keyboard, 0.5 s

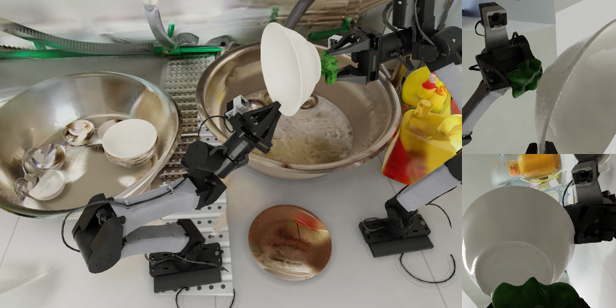R 211 421 617, -95 12 -29, 18 97 -18, 52. L 96 492 561, 68 -65 34, -63 -75 -18, 7. Camera 944, 0 75 66, 100 0 0

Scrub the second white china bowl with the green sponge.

R> s1 x3 L> d2 f1 s1 x7
